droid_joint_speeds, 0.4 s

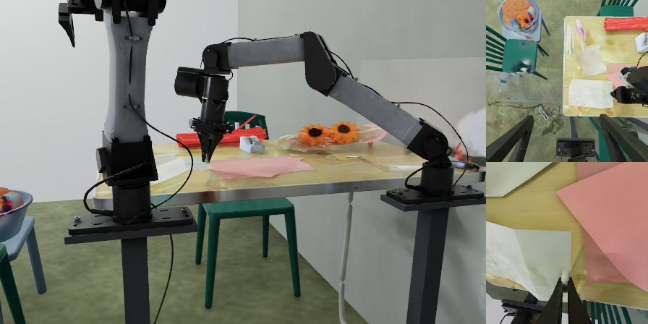R joints 53 150 144 -79 -8 56, 292 122 48, -5 16 -99, -4 -99 -16, 9. L joints 14 76 99 -83 6 11, 276 359 314, 51 1 -86, 2 -100 0, 92. Camera -709 325 262, 94 -28 -22, -28 -96 1

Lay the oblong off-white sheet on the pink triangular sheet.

[-0.32, -0.09, 0.23, -0.36, -0.07, -0.43, 1.00, 0.00, 0.00, 0.00, 0.00, 0.00, 0.00, 0.00]
